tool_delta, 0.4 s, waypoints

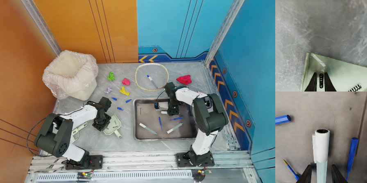R 199 895 415, 1 100 -1, 8 1 100, 34. L -230 897 322, 0 100 -1, 56 1 83, 14. Camera 912, -2 84 55, 100 2 0

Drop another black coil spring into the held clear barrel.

R500500500500500500466 L501501499501500500486
